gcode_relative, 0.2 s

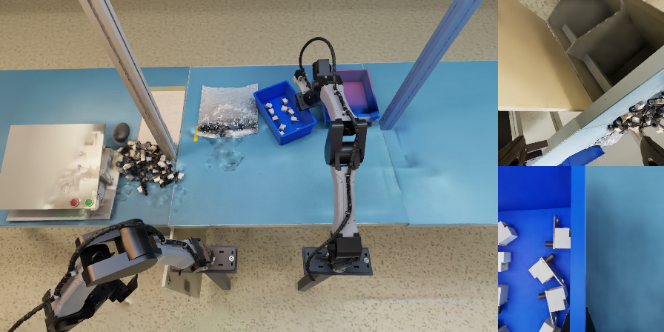R 591 -122 49, 39 34 -86, 45 -88 -14, 6. L -35 445 52, 62 -4 -78, 59 68 43, 93. Camera -169 42 958, 47 3 -88, 2 -100 -2

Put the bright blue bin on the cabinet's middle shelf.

T1 G91 G1 X-3.5 Y3.4 Z29.8 A-0.2 B-0.4 C-1.8 S0.0
T2 G91 G1 X39.5 Y9.6 Z26.5 A6.1 B-3.5 C-1.2 S93.2
